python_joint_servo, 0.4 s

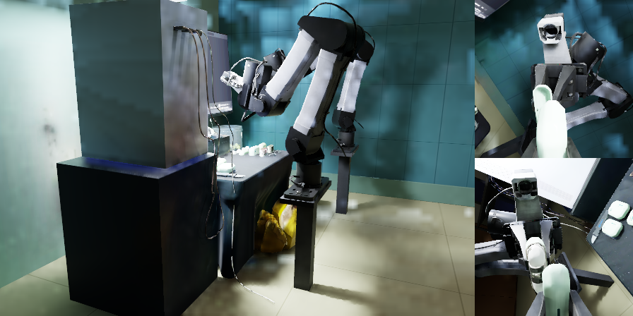R joints 34 78 49 7 -53 45, 231 11 233, 1 97 -23, 43 -21 -88, 20. L joints -18 70 17 66 60 -74, 218 85 236, 18 -98 10, -47 0 88, 20. Camera -209 1203 270, 40 -89 -21, -91 -41 0
right.servo_j([0.586, 1.358, 0.849, 0.115, -0.928, 0.785])
right.gripper.move(0.020)
left.servo_j([-0.323, 1.213, 0.302, 1.149, 1.051, -1.295])
left.gripper.move(0.020)

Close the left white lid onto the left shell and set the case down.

right.servo_j([0.612, 1.358, 0.877, 0.120, -0.928, 0.790])
right.gripper.move(0.016)
left.servo_j([-0.338, 1.217, 0.303, 1.152, 1.053, -1.296])
left.gripper.move(0.009)
